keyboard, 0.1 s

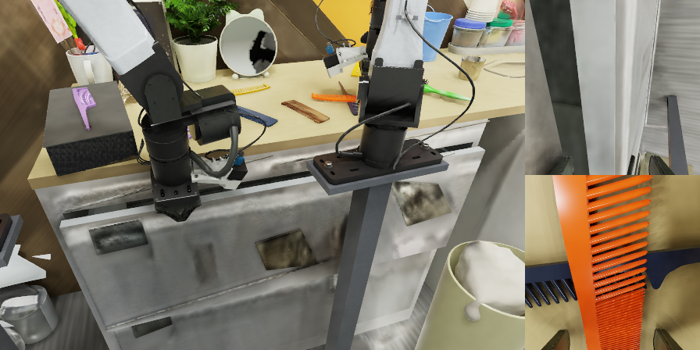R 242 288 735, 0 100 -1, 18 1 98, 57. L -146 375 464, -9 95 29, 26 31 -92, 52. Camera 302, 0 56 83, 100 1 0

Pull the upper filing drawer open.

R> f1 w1 x1 L> f7 x1
